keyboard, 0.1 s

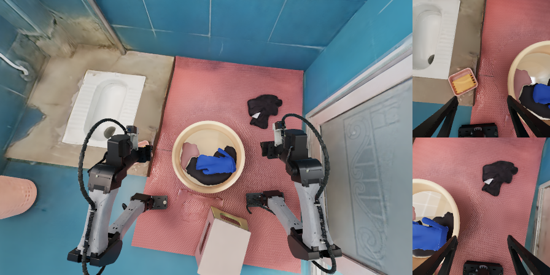R 273 716 172, -6 85 53, 99 1 10, 82. L -294 711 156, 2 84 54, 100 0 -3, 82. Camera 975, -2 96 27, 100 2 0

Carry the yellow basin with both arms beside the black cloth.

R> a10 f8 s2 i1 x4 L> d12 f8 s3 i1 x4
